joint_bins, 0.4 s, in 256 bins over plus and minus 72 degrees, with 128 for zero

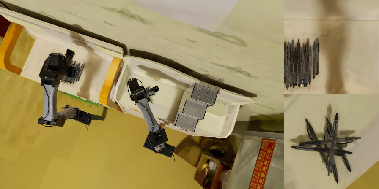R joints 45 105 97 -78 16 87, 282 -90 164, 22 -15 -96, -68 -73 -4, 41. L joints 13 76 99 -85 6 10, 271 359 311, 45 2 -89, 3 -100 0, 92. Camera 112 -140 1508, 13 5 -99, 36 -93 0

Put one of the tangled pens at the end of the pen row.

107 131 96 169 110 119 111 128 128 128 128 128 128 255
